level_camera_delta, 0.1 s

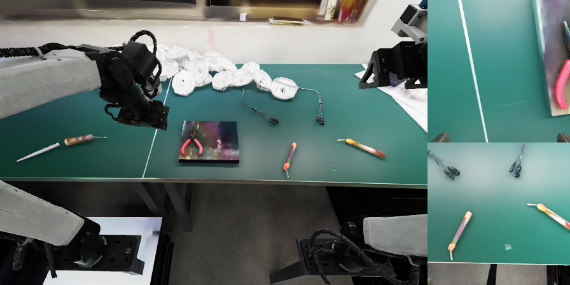R 364 241 352, 1 87 49, 100 0 -2, 94. L -187 408 400, 4 95 32, 98 2 -19, 76. Camera 547, -1 78 63, 100 1 0

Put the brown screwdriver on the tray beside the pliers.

L426512500492540502492
